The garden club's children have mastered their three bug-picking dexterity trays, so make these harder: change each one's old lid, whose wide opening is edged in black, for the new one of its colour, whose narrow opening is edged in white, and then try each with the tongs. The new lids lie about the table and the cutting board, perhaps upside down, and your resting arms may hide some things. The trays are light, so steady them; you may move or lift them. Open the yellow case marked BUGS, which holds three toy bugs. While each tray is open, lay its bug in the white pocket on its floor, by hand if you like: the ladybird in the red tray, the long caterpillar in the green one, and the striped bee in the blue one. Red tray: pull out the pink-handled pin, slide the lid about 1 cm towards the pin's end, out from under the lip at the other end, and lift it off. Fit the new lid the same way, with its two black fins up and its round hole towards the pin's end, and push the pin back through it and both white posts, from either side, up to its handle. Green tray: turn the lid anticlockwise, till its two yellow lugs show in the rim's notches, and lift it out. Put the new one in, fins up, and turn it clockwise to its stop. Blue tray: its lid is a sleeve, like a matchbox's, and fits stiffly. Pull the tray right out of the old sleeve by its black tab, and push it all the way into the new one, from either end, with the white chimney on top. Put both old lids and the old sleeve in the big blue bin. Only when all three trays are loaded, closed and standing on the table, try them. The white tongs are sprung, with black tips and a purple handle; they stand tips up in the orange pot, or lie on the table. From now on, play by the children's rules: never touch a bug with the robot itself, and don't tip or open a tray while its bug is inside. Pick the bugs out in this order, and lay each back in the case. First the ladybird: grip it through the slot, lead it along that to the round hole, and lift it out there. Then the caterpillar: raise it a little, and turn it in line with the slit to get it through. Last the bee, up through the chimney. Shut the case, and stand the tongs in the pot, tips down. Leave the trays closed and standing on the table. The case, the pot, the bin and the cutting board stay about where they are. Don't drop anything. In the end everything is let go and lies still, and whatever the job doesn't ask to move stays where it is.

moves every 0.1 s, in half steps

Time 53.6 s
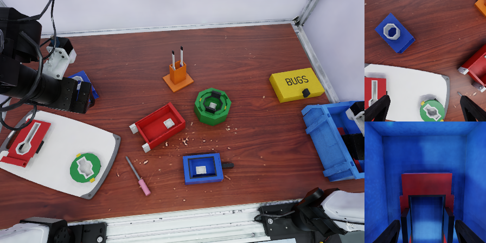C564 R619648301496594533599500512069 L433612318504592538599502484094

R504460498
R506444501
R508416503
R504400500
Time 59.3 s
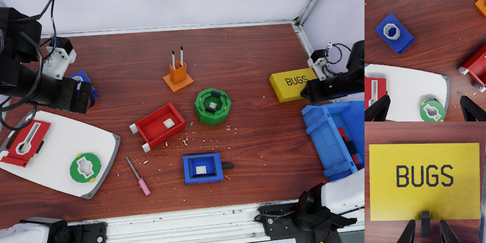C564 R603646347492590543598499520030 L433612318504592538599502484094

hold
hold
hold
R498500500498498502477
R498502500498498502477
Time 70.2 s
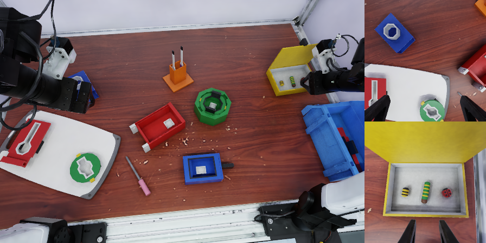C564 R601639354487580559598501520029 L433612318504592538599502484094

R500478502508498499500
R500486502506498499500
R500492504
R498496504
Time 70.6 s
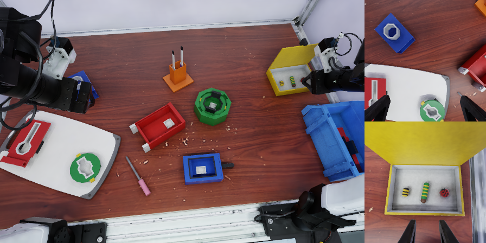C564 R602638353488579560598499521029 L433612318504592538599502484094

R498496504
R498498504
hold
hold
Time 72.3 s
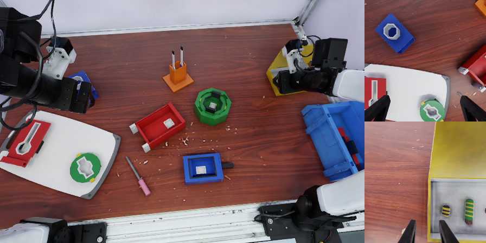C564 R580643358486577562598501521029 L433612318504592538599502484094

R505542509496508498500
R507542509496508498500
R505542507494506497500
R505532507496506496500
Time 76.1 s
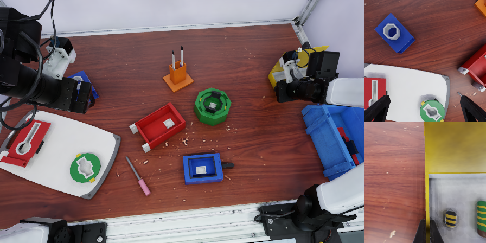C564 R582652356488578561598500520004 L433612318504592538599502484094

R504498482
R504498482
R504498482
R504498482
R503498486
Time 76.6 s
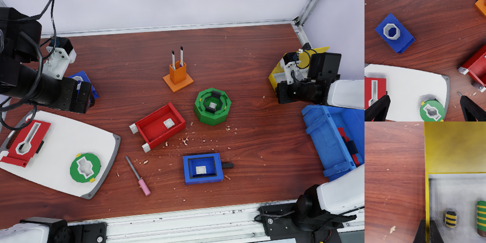C564 R583652354487578561598500520004 L433612318504592538599502484094

R501498492
hold
hold
R500498500500500500523
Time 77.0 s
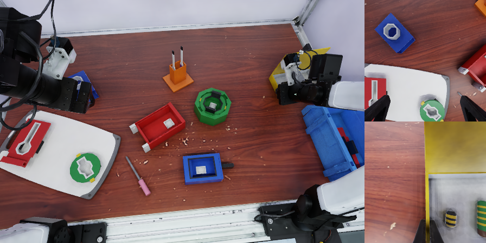C564 R583652353487578561598500521006 L433612318504592538599502484094

R500498500500500500523
R500498502502500500517
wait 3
R500478500
R500458498
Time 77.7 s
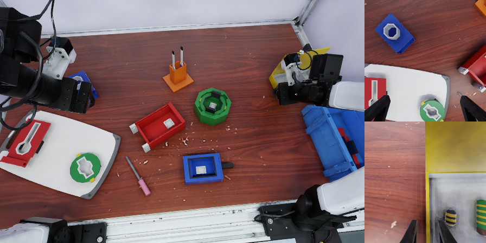C564 R583651353487578561598500521025 L433612318504592538599502484094

R508446499
R514442501
R533448509502498500500
R545452510502498502500
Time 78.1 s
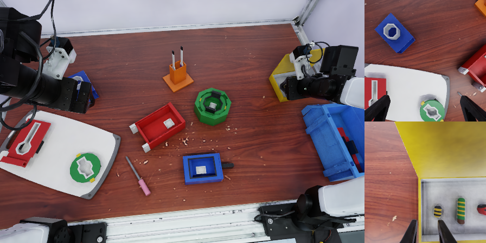C564 R587643353489577563598499519025 L433612318504592538599502484094

R555454513504496502500
R557450516506494503500
R552448519508492503500
R550450519508490505500
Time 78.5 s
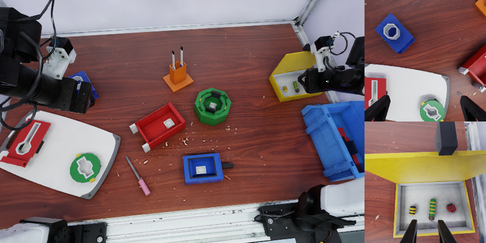C564 R599635355491575566599498517025 L433612318504592538599502484094

R527466513504490504500
R505488509499490506500
R488506503495490506500
R486510503495492506500
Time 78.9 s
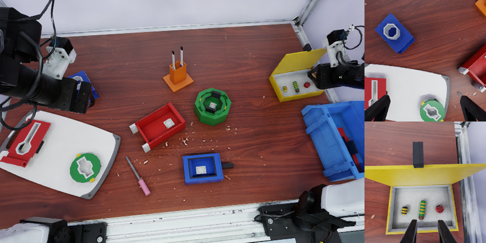C564 R603631356490573567598498518025 L433612318504592538599502484094

R487508505497494506500
R489506507498496504500
R491504507
R493500505
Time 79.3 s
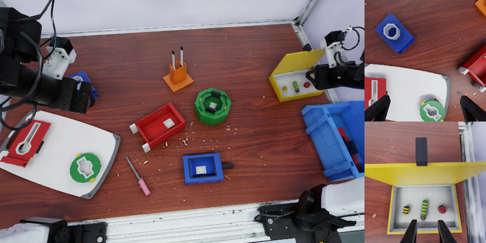C564 R602632356487574566598499519025 L433612318504592538599502484094

R495498506
hold
hold
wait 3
R494492518502502502500
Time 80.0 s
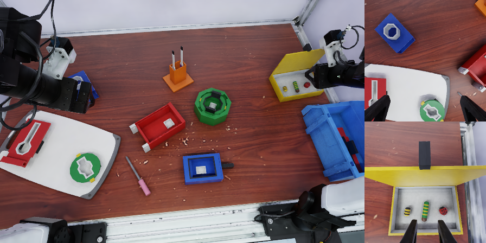C564 R601632357487574566598500520025 L433612318504592538599502484094

R487484535504502504500
R483476551506502505500
R485474553506502503500
R492478545
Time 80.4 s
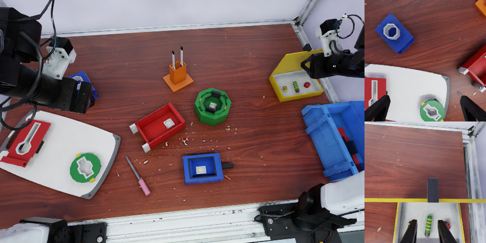C564 R598628365484571568597500523025 L433612318504592538599502484094

R494482540
R499490534500506500500
R501494532500506500500
R503498532500506500500
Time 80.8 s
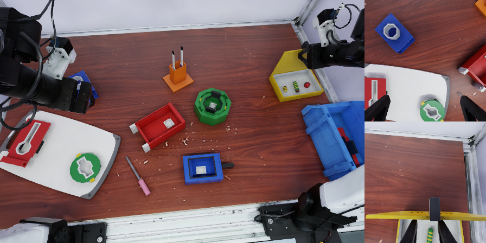C564 R596626371483570569597501523025 L433612318504592538599502484094

R503496534
R503496532
R501496528
R504496519502502496500
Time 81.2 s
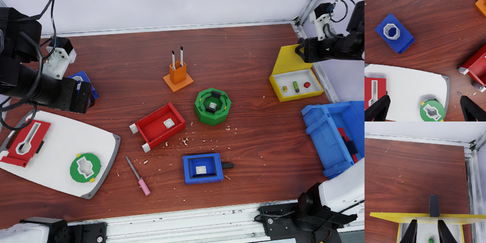C564 R595625376482570569597501524025 L433612318504592538599502484094

R505498513503500494500
R516508481501502494500
R524518458499504494500
R529528432495504493500
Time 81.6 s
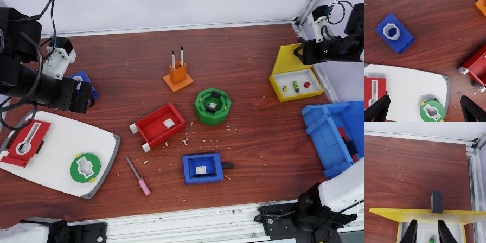C564 R595629373482572568597501524025 L433612318504592538599502484094

R530526419495504493500
R532516421495504491500
R528518424493502491500
R521528434491502493500
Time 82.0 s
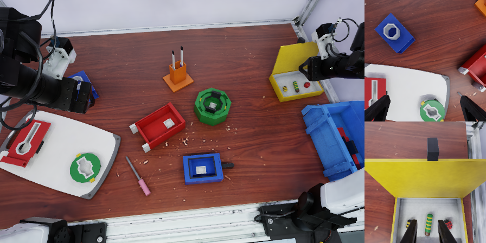C564 R599633362485575564597501522025 L433612318504592538599502484094

R518540435486502495500
R513528453490502497500
R509512469494502497500
R508498483
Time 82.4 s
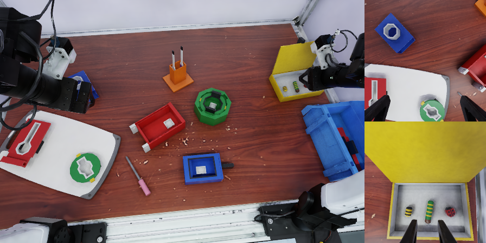C564 R600638357485578560597502522025 L433612318504592538599502484094

R508496485
R508496485
R508496485
R505496486
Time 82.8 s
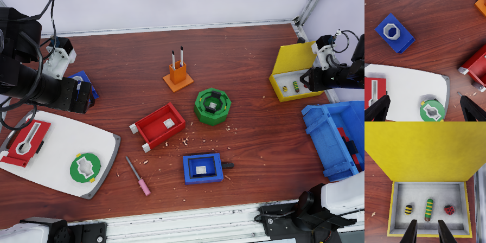C564 R600637356485578561598501522025 L433612318504592538599502484094

R505498492
R502502496
R502504496
R502504498
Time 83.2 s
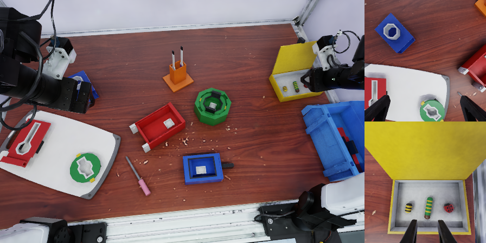C564 R600637355486578560598501522025 L433612318504592538599502484094

hold
hold
hold
hold
R502494504496508504500
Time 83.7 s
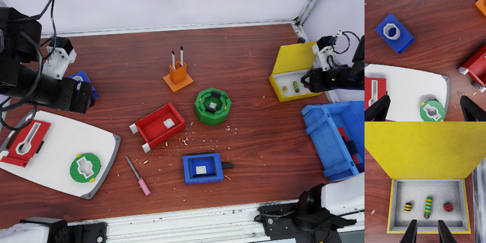C564 R600638355486579560598500521025 L433612318504592538599502484094

R501488508491516507500
R508482517483536514500
R518478526476554522500
R523490528469572525500
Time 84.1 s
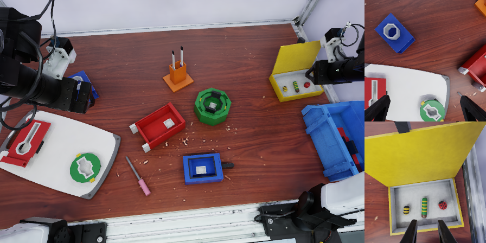C564 R603633358492582557600506505025 L433612318504592538599502484094

R522510518461584530500
R523526506457592530500
R524526502457596526500
R524528498462600520500
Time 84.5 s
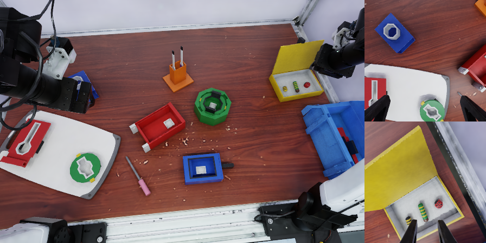C564 R607633362503590544591516462025 L433612318504592538599502484094

R523528494464600517500
R519532490469592511500
R519536490473584505500
R515540489480566502500
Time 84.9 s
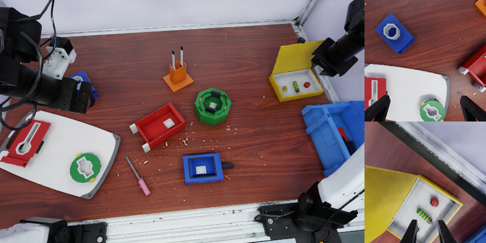C564 R610635363513595529567513427025 L433612318504592538599502484094

R511544489484552498500
R507534493488534499500
R504522498492520497500
R502514502494512497500
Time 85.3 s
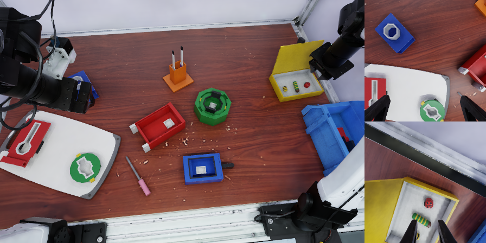C564 R611639361516596522554510416025 L433612318504592538599502484094

R501510506496506498500
R501510506496504498500
R499512506
R500512504
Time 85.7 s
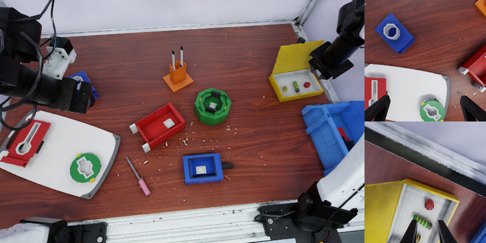C564 R612640362517596521552509415025 L433612318504592538599502484094

R500508500
hold
hold
hold
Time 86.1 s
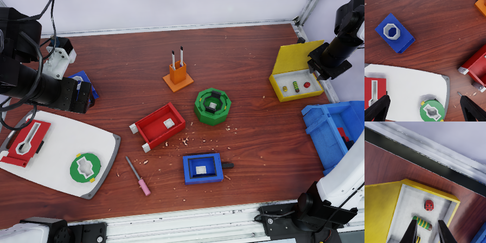C564 R612640362518596519552507415025 L433612318504592538599502484094

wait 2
R498520500496498502500
R498536498492498501500
R498542498490498501500
R498542500490498501500
R500532502494498501500
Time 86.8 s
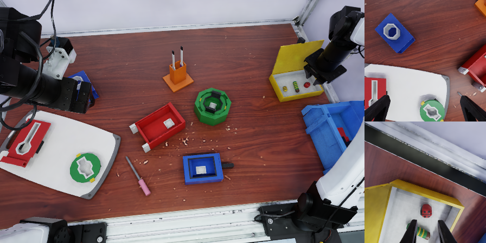C564 R612647361517598514552503415025 L433612318504592538599502484094

R500526504496498502500
R498520504496498502500
R499516506
R500516504498498502500
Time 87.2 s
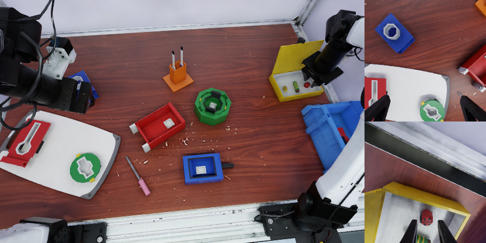C564 R612650361516598511552501415025 L433612318504592538599502484094

R498518502496498502500
R498520502
R498518502
R498512500
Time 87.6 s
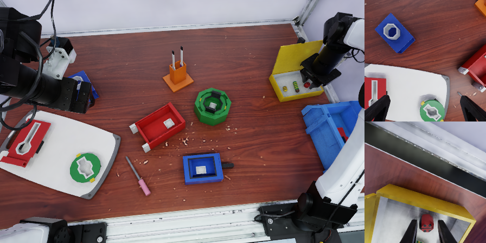C564 R612652361516598510552500415025 L433612318504592538599502484094

R498506502
R498506500
R498506500
R498506500
R498506498
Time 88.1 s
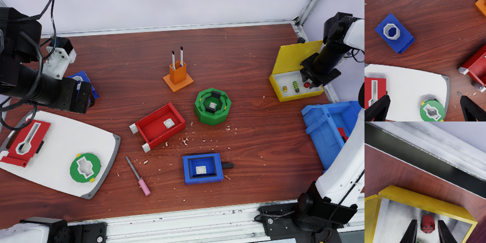C564 R612652362516598511552501415025 L433612318504592538599502484094

R496506498
R496506496
R496504496
R496504496
R496504496
R498502496
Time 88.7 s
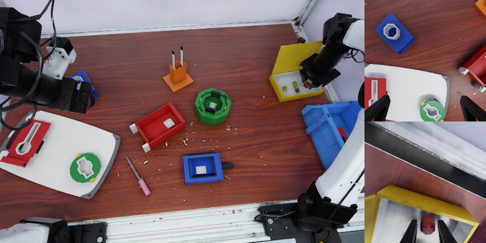C564 R612653361516598510553500415025 L433612318504592538599502484094

R498502498
hold
R500500500498500502486
R500500500498500502486
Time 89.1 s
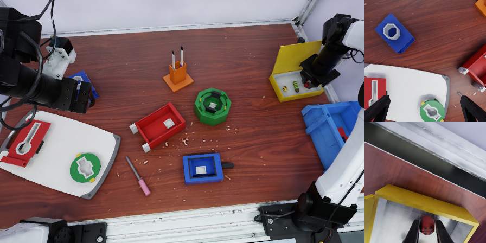C564 R612653361516598510553500415018 L433612318504592538599502484094

R500498500500500500492
R500498504500500500495
hold
hold
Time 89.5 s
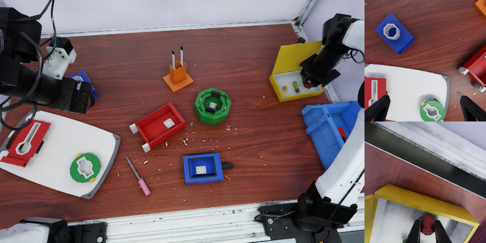C564 R612653361516598510553500415017 L433612318504592538599502484094

R500498502502500500506
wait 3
R500470500
R500442500
R496402502
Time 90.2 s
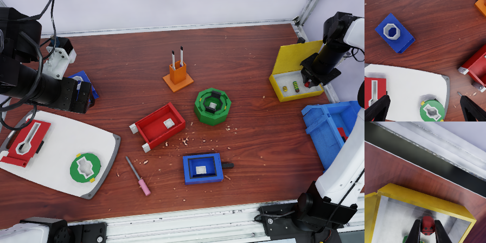C564 R612651362515598509553499415017 L433612318504592538599502484094

R494372503
R477346494
R462328480
R435326463
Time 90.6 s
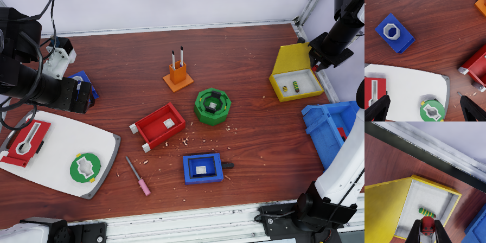C564 R608632365515598512555502416017 L433612318504592538599502484094

R419334450500504502500
R409362441
R410386439498506502500
R410408453504508502500
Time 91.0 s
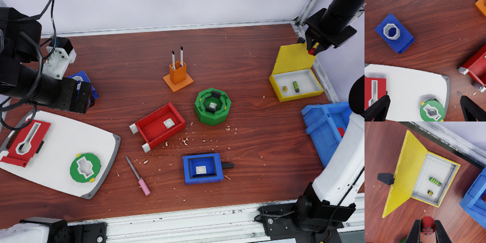C564 R592613361513598513557503418017 L433612318504592538599502484094

R413416469510508501500
R397420482518508502500
R381420488524508504500
R368434477522508506500
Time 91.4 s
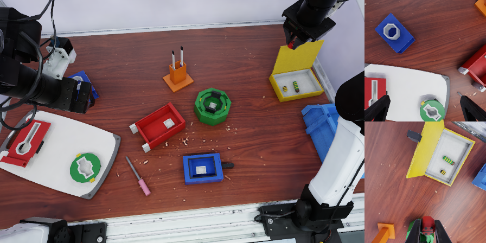C564 R572606360510598517558508419017 L433612318504592538599502484094

R364442469520510506500
R368458455514512505500
R375470447510512505500
R384486436506514505500
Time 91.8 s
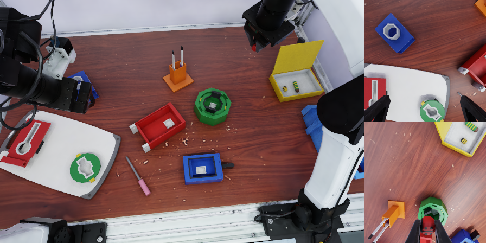C564 R546604354506598520560513421017 L433612318504592538599502484094

R391496427502514502500
R402510418496514498500
R408516419496514496500
R423524422497514494500
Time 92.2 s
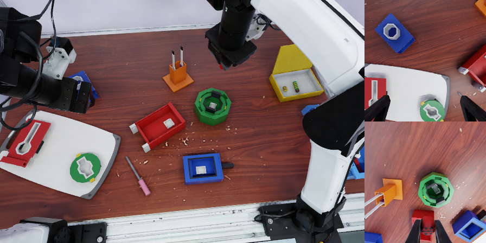C564 R525608341505599516561509421017 L433612318504592538599502484094

R434532431497514492500
R427542441503514494500
R413552449506512499500
R404574452508512499500
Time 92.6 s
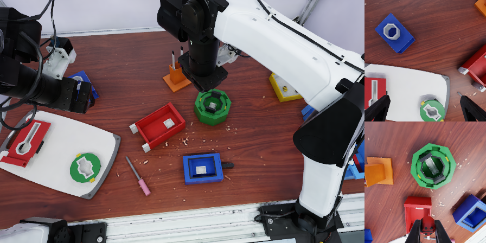C564 R510615328507599513561506421017 L433612318504592538599502484094

R399590460508512501500
R408604475508512501500
R415608488510512501500
R435600508510510501500
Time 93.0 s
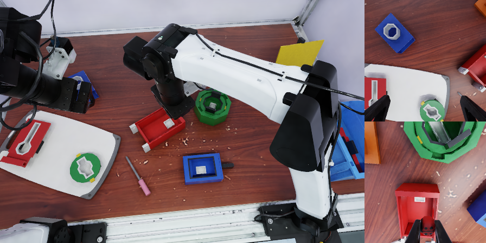C564 R494632321507599512560506420017 L433612318504592538599502484094

R450590519510510501500
R474554524510508501500
R492526521508508501500
R503504514508506499500
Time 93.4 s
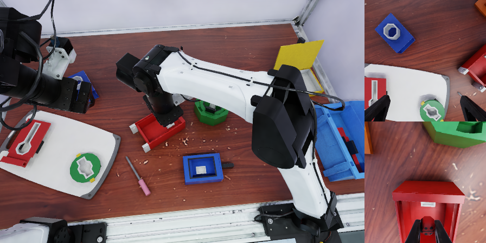C564 R489642323505599514558508419017 L433612318504592538599502484094

R507498511506506497500
R511498507507504495500
R513498507505504494500
R512498505505504494500
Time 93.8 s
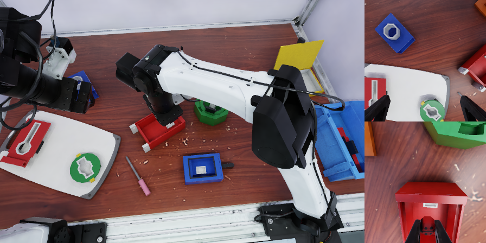C564 R489642324506599516557509419017 L433612318504592538599502484094

R510500503
R508500501
R506500499
R504500496
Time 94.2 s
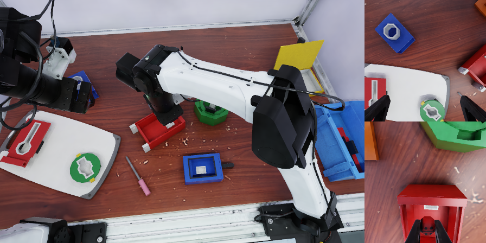C564 R489642324507598517556510418017 L433612318504592538599502484094

R504500496
R502500496
hold
hold
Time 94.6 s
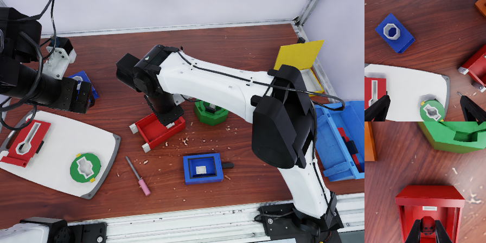C564 R490642324508598517556509418017 L433612318504592538599502484094

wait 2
R502516502496500500500
R504530504494500495500
R504532504494500495500
R502538502494500495500
R500534502494498495500
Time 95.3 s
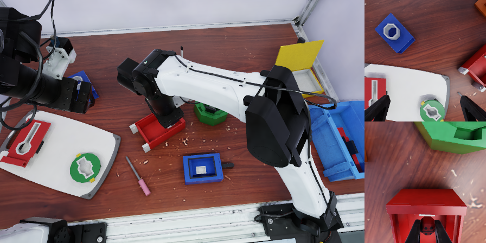C564 R491645323511598515557506418017 L433612318504592538599502484094

R498530504494498497500
R496530504
R493522505
R491518505496498500500
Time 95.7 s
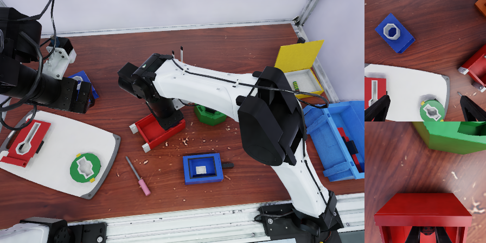C564 R491649323514598513557503418017 L433612318504592538599502484094

R493522505
R491524505496498500500
R491518505
R491512507
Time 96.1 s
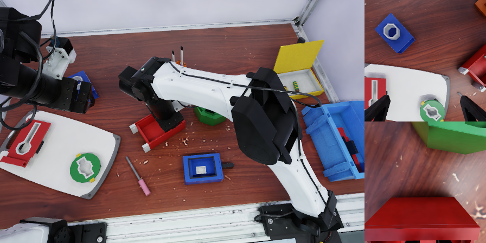C564 R491652323516598511557500418017 L433612318504592538599502484094

R489506507
R489504507
R491504507
R491504507
R491506507
R491504507
R491502505
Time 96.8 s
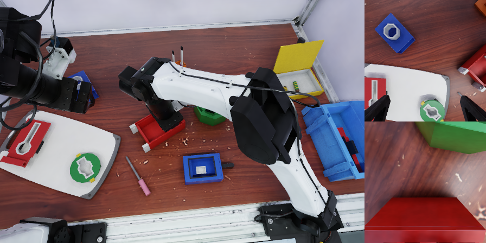C564 R491652323515598512558501418017 L433612318504592538599502484094

R494502503
R496502502
hold
R500500500500502500514
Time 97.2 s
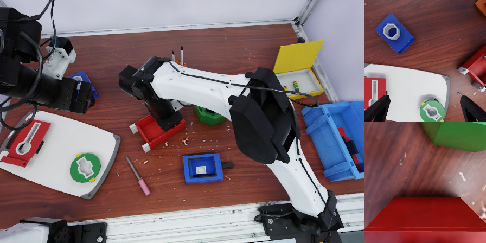C564 R490652324514598511558501418019 L433612318504592538599502484094

R500500500500502500508
hold
hold
hold
